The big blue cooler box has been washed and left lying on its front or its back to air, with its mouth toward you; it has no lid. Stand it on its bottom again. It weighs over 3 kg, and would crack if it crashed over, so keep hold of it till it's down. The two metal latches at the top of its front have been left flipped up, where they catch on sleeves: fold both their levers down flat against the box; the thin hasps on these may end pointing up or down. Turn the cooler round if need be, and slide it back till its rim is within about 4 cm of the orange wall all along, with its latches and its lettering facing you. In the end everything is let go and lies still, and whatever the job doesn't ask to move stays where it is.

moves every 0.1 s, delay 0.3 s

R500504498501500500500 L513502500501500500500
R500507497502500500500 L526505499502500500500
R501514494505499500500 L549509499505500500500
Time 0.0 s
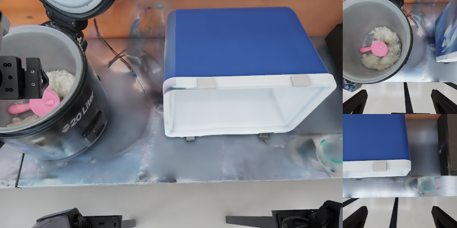C567 R608600320500588547600500501092 L428599313497589546600502504092

R501513494509499500500 L561507498510498500500
R502514495513499500500 L567507500513495500500
R501513499516497500500 L564508504515491499500
R501517504517496501500 L560513510516488498500
R502519508518496501500 L559517513518487497500
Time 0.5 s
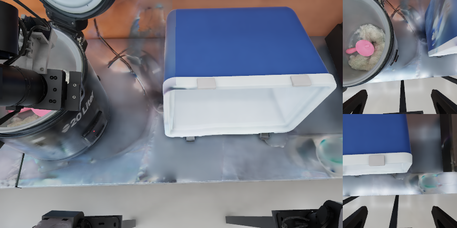C567 R609609315500589546600500500092 L451606310502589546600502492092

R502522512519495501500 L557521516520487496500
R502523515521494500500 L558524520521487495500
R504526519523494500500 L556532524522488495500
R505528524525494500500 L555536527524490494500
R507531531528493499500 L547541530527491493500
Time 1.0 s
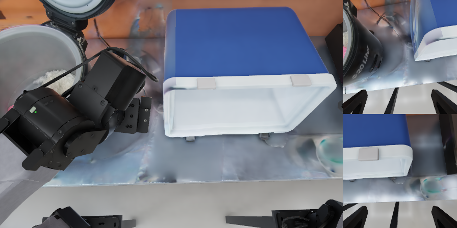C567 R610624312499583556600502500092 L478619308500583556599506491092

R508532537531492499500 L543543533529493492500
R509528542530492498500 L533541536526494491500
R509521547527493497500 L527537539523495490500
R509508547523494495500 L519522538519495490500
R508500543520495495500 L514512535515496491500
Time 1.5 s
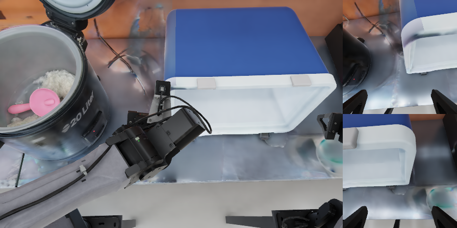C567 R612649316495572569600505502092 L495646313497571571599510494092

R505487533518496495500 L508497527512497493500
R502481524515496496500 L504491519510497495500
R498482515512496498500 L501490512507498497500
R495487510508496499500 L499493509506498499500
R494490507506496500500 L496495507504498501500
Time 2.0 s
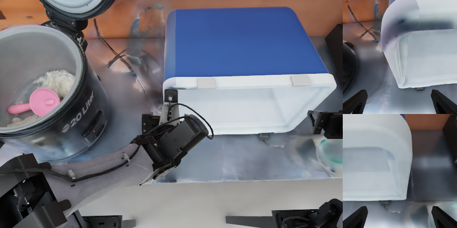C567 R616657326496563577600502503092 L500655321501562578600502497092

R493492506505496500500 L496496506504498502500
R494494505504496501500 L495497505503498502500
R495496503503497501500 L497498504502498501500
R498498501 L498500502
hold
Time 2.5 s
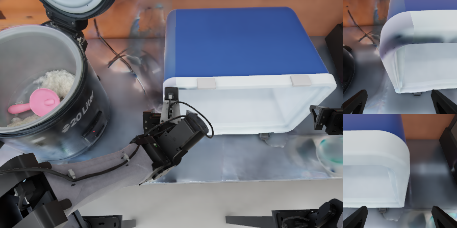C567 R616654329495559581600500506092 L500654323502559581600501498092

hold
hold
hold
hold
R501502504 L500500505
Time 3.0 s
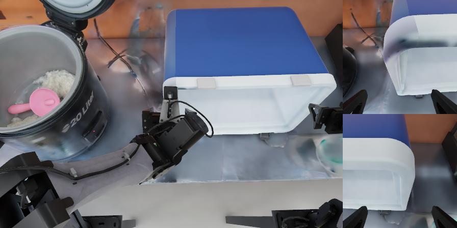C567 R615653329493557582600501508092 L500654324500558581600502499092

R500503509 L500501509
R500505518 L500502519
R500503526 L503502525
R503498533502502498494 L507500530500502498494
R508492539505503496494 L513496533501504496494
R511488540506504495489 L515494532502505495489
R511489538506504496492 L515495529501505495492
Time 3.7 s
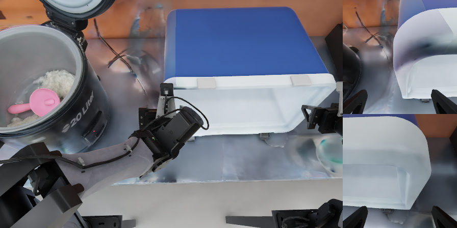C567 R612660332488562578599505511090 L495658329494560580600506503090

R510489532505504496492 L515495524501505495493
R509489528504504497500 L515494520501505495500
R508489520504504497500 L515493514501505496500
R508489515503504497500 L514492510501504496500
R508490512503504497500 L514491507501504496500
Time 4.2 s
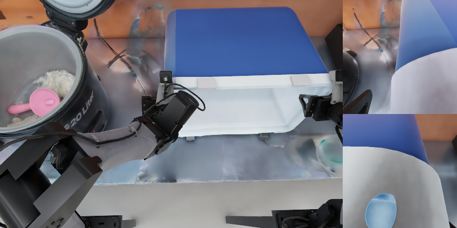C567 R612661342489560579599503511076 L495660338495560580600505503077

R508491511503504497500 L514491506501504496500
R507491511503503497500 L513491506501504496500
R507491510502503498500 L513491506501504495500
R506492509502503498500 L511493505501503496500
R505494506 L507496503501502497500
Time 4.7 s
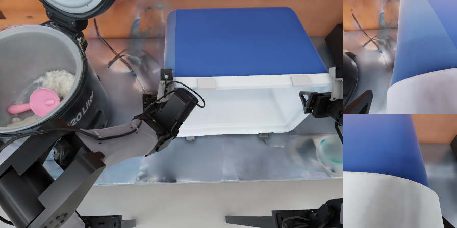C567 R613660344491559580600502510076 L496659340496560580600505502077

R502499502 L503498501
hold
hold
hold
hold
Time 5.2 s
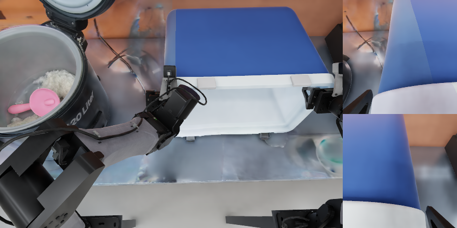C567 R615658346494558581600500507076 L499658341500559581600501499077

R499500500500499500460 L499500500500499500460
R499500500500499500460 L499500500500499500460
R499500500500499500460 L499499501500499500460
R499500500500499500463 L498499501501499500463
R500500500500500500467 L498499501500499502468
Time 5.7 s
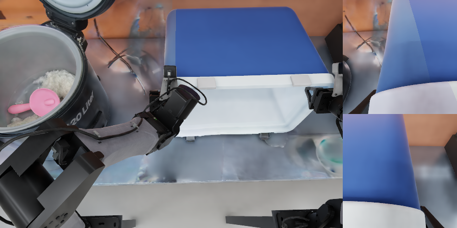C567 R615658346494558581600500507037 L499658341501559580600501498038

R500500500500500500467 L498499501500499502468
R500500500500500500467 L498499501500499502468
R499494492 L497493493
R497488485499500500490 L495487486499500501490
R494476471497500500490 L492475472498499501490
R491464458496500501490 L487463459497499501490
R488454452497499501490 L484453449496499502490
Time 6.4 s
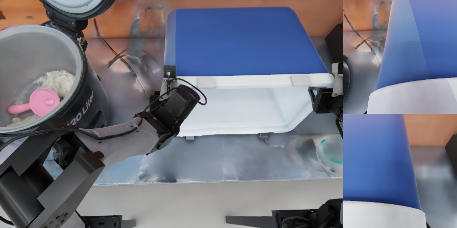C567 R614658346494558581600500507034 L500658341501559580600500499033

R485448454499498501490 L482447447497497501490
R484442463501497502490 L481441451499496501490
R483435470503497502490 L481435456502495501490
R482427478504496502490 L479426462503494501490
R481419484506497502490 L477418468505494501490
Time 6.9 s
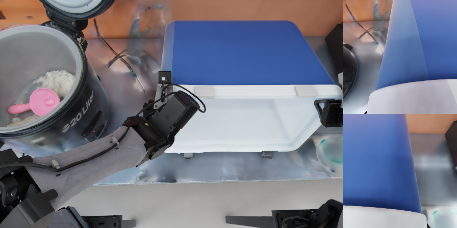C567 R611651329495569572600500506033 L496651326502569572600500497033

R478411496507496502490 L474410478505493500490
R474405506507496503490 L470404486505492500490
R476418531508497503490 L472416515506493500490
R479432554509498503490 L475433540507493499490
R483452572512499503490 L481452562510495499490
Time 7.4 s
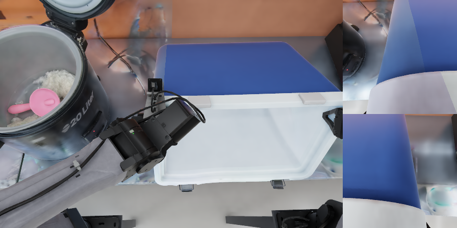C567 R606637314494583555600502509033 L491636308500583556600500500034

R489466578514501503490 L486467573512497501490
R491476578514501502490 L488476575512497501490
R491484579511501502490 L488484575510497502490
R491493578509501502490 L489493575508498502490
R491500575507501501490 L489501572505498501490
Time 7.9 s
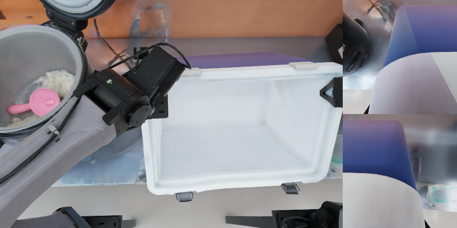C567 R601629331492588547599503511033 L486628322501588547600497504033

R491506571506501501490 L490507567504498501490
R492511566503501501490 L490511562502498501490
R492516562501501500490 L491516558500498501490
R493519558 L491519555498498501490
R493521553499501500490 L491522549497499501490
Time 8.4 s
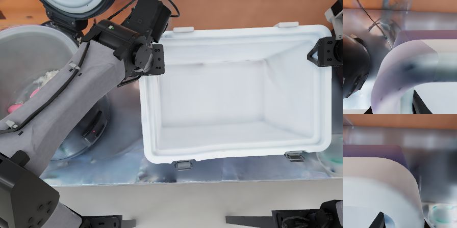C567 R598630359492586550599504510033 L484629350501586551600496506033

R493523548497501500490 L492523544496499501490
R494523540496501500490 L493523536495499501490
R494523534496500499490 L493523530493499501490
R495521525495500499490 L494521521493499501490
R496520519494500499490 L494520515492499501490
